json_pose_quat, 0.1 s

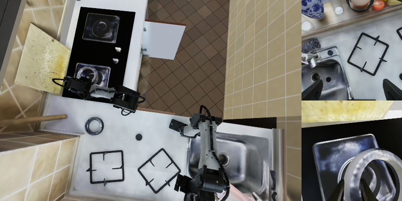R -21 -524 116, -24 -65 -72, -96 5 27, 26. L 275 273 328, 50 2 -87, -2 -100 -3, 94. Camera 53 3 1070, -14 -6 -99, -38 92 0
{"right": {"position": [-0.021, -0.524, 0.116], "rotation": [0.343, 0.675, -0.637, 0.148], "gripper": 0.026}, "left": {"position": [0.275, 0.273, 0.328], "rotation": [0.014, -0.966, 0.013, -0.256], "gripper": 0.094}}

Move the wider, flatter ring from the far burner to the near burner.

{"right": {"position": [-0.022, -0.521, 0.091], "rotation": [0.340, 0.670, -0.646, 0.137], "gripper": 0.000}}
